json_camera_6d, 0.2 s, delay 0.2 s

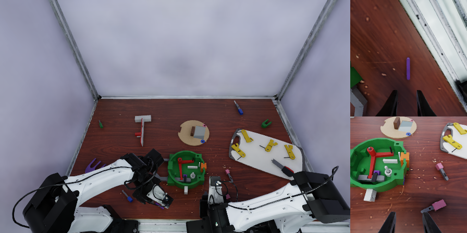R 136 297 738, 2 -18 98, 100 1 -2, 33. L -86 331 786, 24 74 63, -55 64 -53, 28. Camera 862, -2 -66 -75
{"right": {"position": [0.136, 0.297, 0.738], "rotation": [0.002, -0.983, -0.184, 1.000, 0.006, -0.022], "gripper": 0.033}, "left": {"position": [-0.086, 0.331, 0.786], "rotation": [0.798, 0.222, -0.560, -0.553, 0.640, -0.533], "gripper": 0.028}}

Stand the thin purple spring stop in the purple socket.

{"right": {"position": [0.136, 0.297, 0.738], "rotation": [0.003, -0.983, -0.184, 1.000, 0.007, -0.022], "gripper": 0.033}, "left": {"position": [-0.085, 0.336, 0.790], "rotation": [0.799, 0.225, -0.557, -0.552, 0.642, -0.532], "gripper": 0.023}}
